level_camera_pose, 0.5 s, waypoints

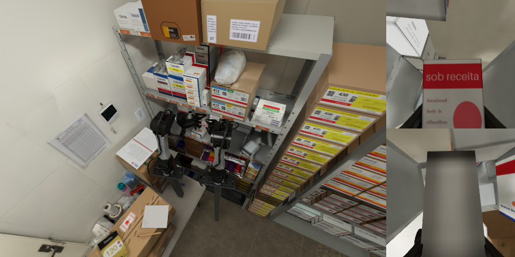R -3 910 753, -67 8 74, -5 99 -16, 55. L -14 917 800, 92 11 38, 6 -99 13, 61. Camera 1078, -8 78 61, 99 11 0
R499728438433508574495599484055 L497729450592511538506401513061

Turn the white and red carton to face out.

R499728438433508574495599484051 L497729450592511538506401513050
